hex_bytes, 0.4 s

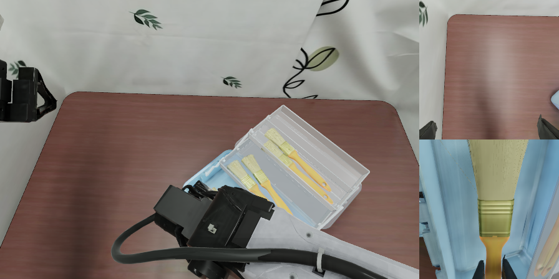R 72 493 81, 27 93 25, 66 -37 65, 15. L -269 276 214, 1 89 46, 100 0 -1, 92. Camera 573, 0 87 49, 100 0 0

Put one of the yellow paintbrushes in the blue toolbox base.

7F17F3A5E8117FF7F6FFF800800800800800800000
